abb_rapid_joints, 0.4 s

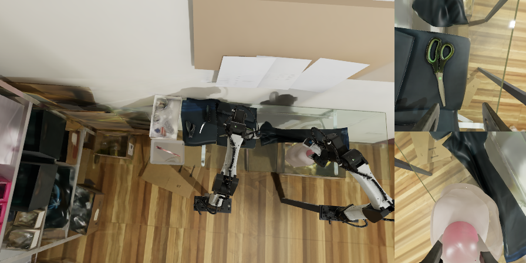R joints 35 101 102 -76 -8 -22, 295 -114 224, 14 27 -95, 85 -53 -2, 35. L joints -10 110 102 -79 18 73, 356 236 167, -1 -31 -95, -99 -11 5, 53. Camera 124 442 1499, 19 2 -98, 7 -100 0
T_ROB_R: MoveAbsJ [35.1,100.9,102.5,-76.0,-8.1,-21.6], vmax, fine, tool0;
T_ROB_R: g_MoveTo 34.8;
T_ROB_L: MoveAbsJ [-9.8,109.7,101.7,-79.4,17.8,72.8], vmax, fine, tool0;
T_ROB_L: g_MoveTo 52.6;

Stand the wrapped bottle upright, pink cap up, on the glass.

T_ROB_R: MoveAbsJ [35.2,101.5,102.6,-79.4,-5.6,-21.6], vmax, fine, tool0;
T_ROB_R: g_MoveTo 0.0;
T_ROB_L: g_MoveTo 53.5;
